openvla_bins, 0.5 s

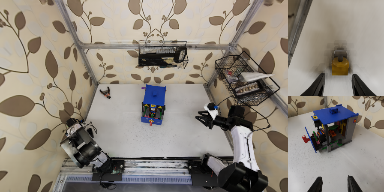R 339 119 736, -69 -18 70, 64 -59 49, 37. L -404 302 872, -7 47 88, 91 -34 25, 45. Camera 889, -1 -63 -78

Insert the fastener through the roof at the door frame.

128 127 127 129 128 128 100 128 131 134 128 128 128 123
